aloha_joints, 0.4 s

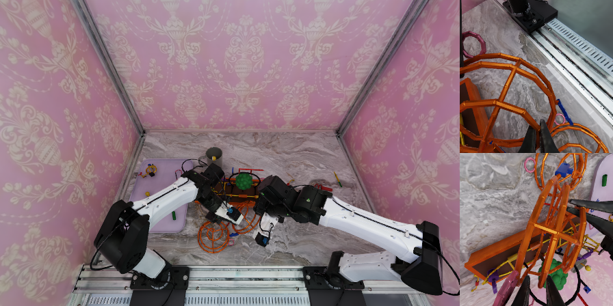R joints 58 74 62 -47 4 -109, 184 -40 188, 33 40 -86, 19 86 47, 18. L joints -34 87 59 -54 48 92, 155 46 147, -35 -66 -66, -80 58 -16, 5. Camera -120 58 882, 63 0 -78, 0 -100 0
[-0.596, 1.523, 1.030, -0.948, 0.845, 1.609, 0.05, 1.018, 1.283, 1.085, -0.818, 0.063, -1.896, 0.19]

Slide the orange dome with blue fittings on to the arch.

[-0.596, 1.523, 1.030, -0.948, 0.845, 1.609, 0.00, 1.013, 1.295, 1.082, -0.796, 0.058, -1.888, 0.18]
